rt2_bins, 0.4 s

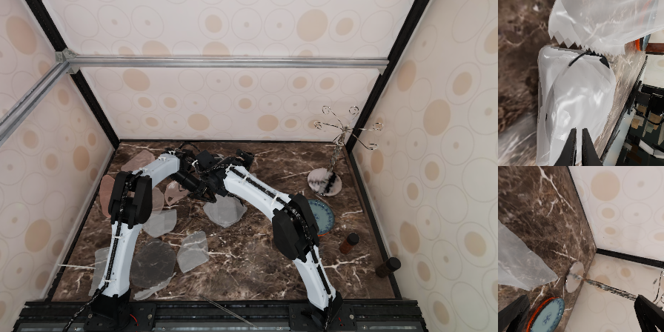R 436 -72 201, 72 -48 -50, 39 -30 87, 98. L 394 61 47, -29 -72 -63, -28 -56 78, 8. Camera -114 -64 893, 63 -2 -78, 0 -100 2

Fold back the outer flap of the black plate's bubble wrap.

0 133 132 128 128 128 126 1 128 128 128 128 128 127 232
